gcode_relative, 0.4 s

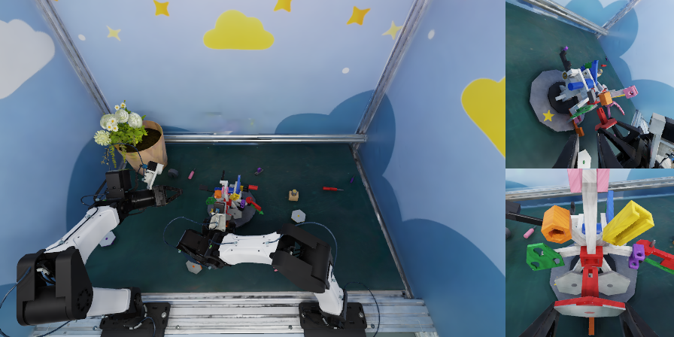R 279 46 127, 90 -10 -42, -13 -99 -4, 53. L 336 194 205, 45 -82 -34, -43 -54 72, 19. Camera -122 -54 889, 63 0 -77, 0 -100 0

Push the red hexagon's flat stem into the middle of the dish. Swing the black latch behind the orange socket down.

T1 G91 G1 X0.1 Y0.0 Z0.6 A0.0 B0.0 C0.0 S12.4
T2 G91 G1 X-21.9 Y23.2 Z1.8 A16.8 B-16.4 C-5.8 S18.3
